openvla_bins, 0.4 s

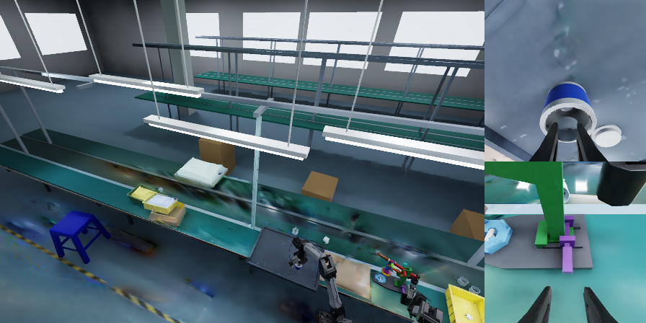R 1180 971 1636, 32 8 94, 92 21 -33, 37. L 460 821 1835, 1 82 57, -54 -48 69, 20. Camera 1754, 0 -84 -54

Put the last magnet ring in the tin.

128 128 128 128 128 128 104 128 135 134 127 128 128 0
